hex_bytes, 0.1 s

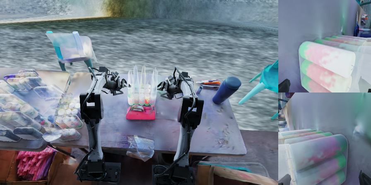R 143 873 586, -78 58 22, 58 81 -5, 92. L -88 863 600, 80 59 13, 59 -80 -1, 92. Camera 947, 1 83 55, 100 -1 0

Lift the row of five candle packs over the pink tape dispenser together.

7ED7E08368127FF80A0007EC8268327D97FF7F5000
